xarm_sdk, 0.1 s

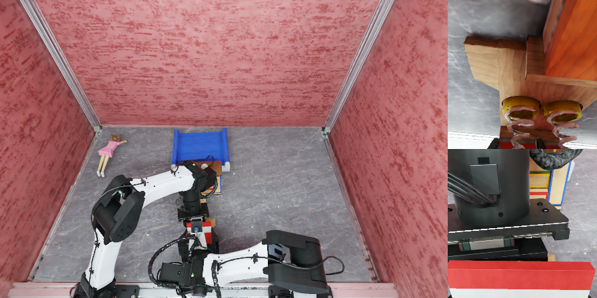R 172 15 104, 91 5 -42, 6 -100 0, 78. L 200 36 47, -44 -6 -90, 20 -98 -3, 27. Camera -126 -62 893, 64 0 -77, 0 -100 0
right.set_servo_cartesian([171.7, 15.4, 103.8, 179.8, -65.3, 3.5])
right.set_gripper_position(689)
left.set_servo_cartesian([200.0, 35.8, 46.9, -177.8, 26.1, 12.3])
left.set_gripper_position(239)

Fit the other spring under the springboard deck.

right.set_servo_cartesian([171.9, 15.3, 103.7, 180.0, -65.4, 3.3])
right.set_gripper_position(662)
left.set_servo_cartesian([201.0, 37.0, 51.4, -177.8, 26.1, 12.3])
left.set_gripper_position(246)
